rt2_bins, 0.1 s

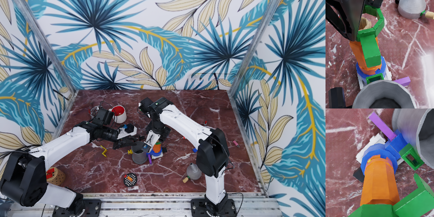R 274 -50 159, 0 5 -100, 50 87 4, 47. L 257 61 159, 0 -82 -57, -100 0 0, 24. Camera -109 -65 883, 62 -1 -78, 0 -100 1

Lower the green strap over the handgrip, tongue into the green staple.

0 128 128 128 128 128 128 162 128 128 128 128 128 128 192
